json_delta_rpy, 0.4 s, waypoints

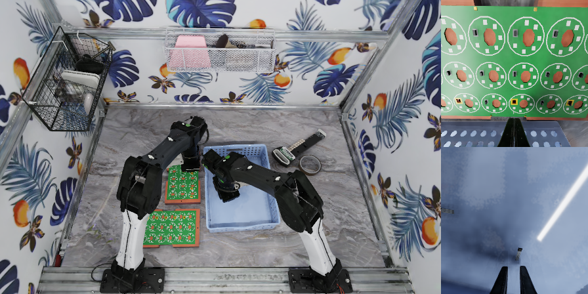R 294 7 27, 0 4 -100, -91 -41 -2, 14. L 391 132 59, 0 -2 -100, 100 5 0, 2. Camera -110 43 981, 55 -2 -84, 0 -100 2

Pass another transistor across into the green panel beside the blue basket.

{"right": {"position": {"x": -2.4, "y": -4.7, "z": 0.3}, "rotation": {"roll": -0.9, "pitch": 0.4, "yaw": 0.3}, "grip": 0.14}, "left": {"position": {"x": -0.2, "y": 2.2, "z": 0.9}, "rotation": {"roll": 0.4, "pitch": 0.1, "yaw": 0.1}, "grip": 0.00}}
